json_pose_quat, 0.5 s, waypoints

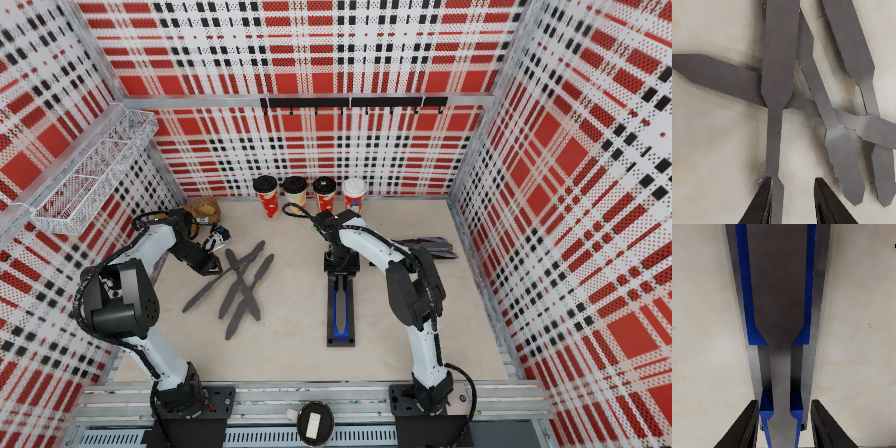R 317 -84 97, -4 0 -100, -2 -100 0, 37. L 356 315 89, 12 -28 -95, -64 -75 14, 29. Camera -131 -67 883, 64 0 -76, -1 -100 -1
{"right": {"position": [0.317, -0.084, 0.097], "rotation": [0.001, 1.000, -0.010, -0.019], "gripper": 0.037}, "left": {"position": [0.356, 0.315, 0.089], "rotation": [0.114, 0.931, -0.331, 0.107], "gripper": 0.029}}

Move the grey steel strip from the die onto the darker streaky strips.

{"right": {"position": [0.320, -0.081, 0.082], "rotation": [0.003, 1.000, -0.006, -0.008], "gripper": 0.038}, "left": {"position": [0.362, 0.319, 0.095], "rotation": [0.143, 0.915, -0.355, 0.130], "gripper": 0.028}}
